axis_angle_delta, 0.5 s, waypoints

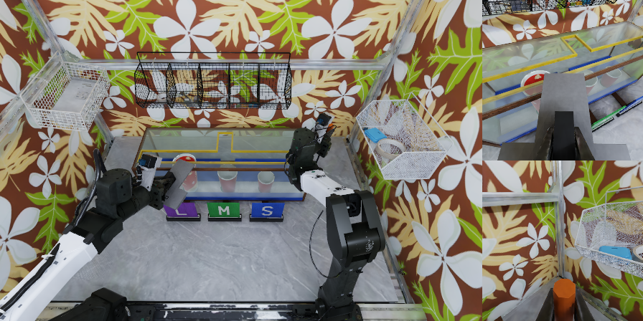R 506 -352 294, 69 -73 1, -73 -69 -3, 17. L 317 163 273, 79 -44 -42, -46 -89 5, 16. Camera -118 -54 895, 63 0 -77, -1 -100 0

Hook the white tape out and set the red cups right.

right position: 0.3 1.7 -1.1; rotation: -0.04 0.59 0.81 3.1; gripper: 0.0
left position: 5.1 -3.9 3.7; rotation: 0.05 -0.16 0.99 13.5; gripper: 0.0
